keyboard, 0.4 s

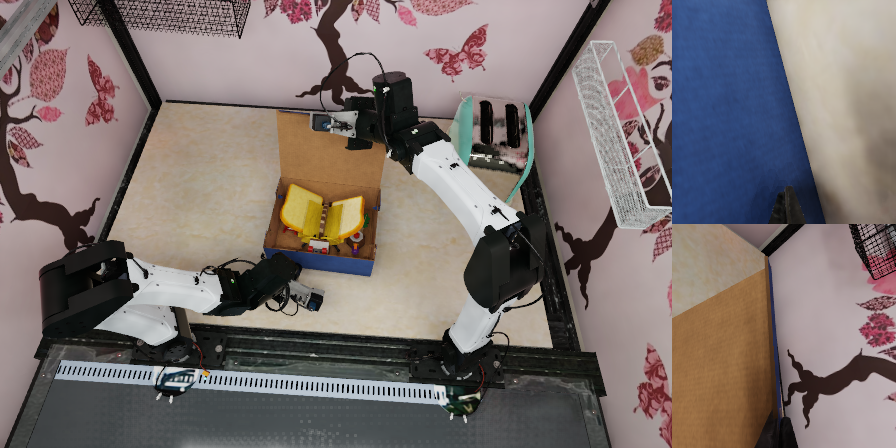R 9 614 613, -64 44 63, 8 -78 62, 2. L -76 876 383, 44 64 62, -37 77 -52, 0. Camera 915, 2 87 50, 100 -2 0

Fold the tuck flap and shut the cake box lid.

R> a2 f1 s23 i17 l2 x2
